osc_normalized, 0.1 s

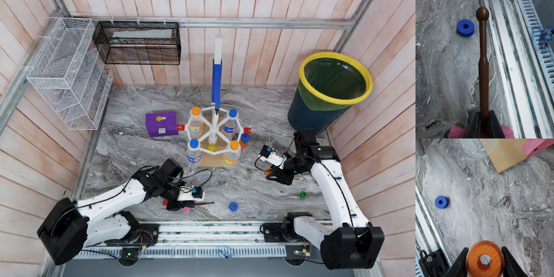R 185 -224 146, 12 47 -88, 87 -47 -13, 33. L 92 76 70, -18 -63 -75, -98 16 11, 8. Camera -130 20 947, 50 -1 -86, -1 -100 1

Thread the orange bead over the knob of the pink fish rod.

[-0.023, 0.080, 0.010, 0.049, -0.025, 0.044, 1.00, 0.016, -0.007, -0.001, -0.051, 0.010, 0.009, 1.00]
